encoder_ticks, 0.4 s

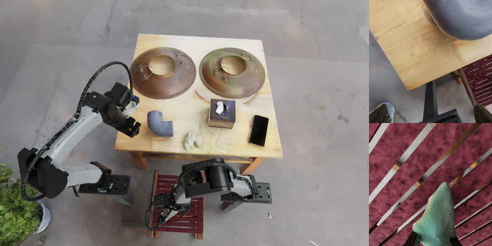R joints 100 125 47 -10 1 -34, -52 -17 344, 0 3 -100, 71 70 2, 29. L joints -25 68 61 -72 0 0, 199 205 635, 17 -9 -98, -43 -90 0, 92. Camera -193 -42 1437, 47 2 -88, 5 -100 1
3191,3470,2580,1933,2056,1662,29,1761,2825,2745,1234,2051,2053,92

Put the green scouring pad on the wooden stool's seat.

3191,3499,2569,1950,2055,1661,0,1761,2825,2745,1234,2051,2053,93
